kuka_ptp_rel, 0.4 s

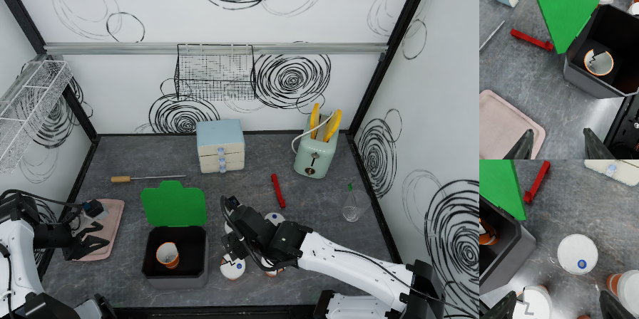R joints 58 68 53 -40 13 19, 197 -59 165, 50 36 -79, 58 -82 0, 79. L joints 36 66 62 -88 39 93, 188 310 195, 34 -54 -77, -84 -54 0, 49. Camera -132 -48 895, 63 -2 -77, -2 -100 1

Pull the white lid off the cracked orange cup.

R: PTP_REL {A1 -5.56, A2 -4.66, A3 -5.48, A4 -0.06, A5 3.05, A6 4.44}
R: GRIP(80.5)
L: GRIP(50.0)
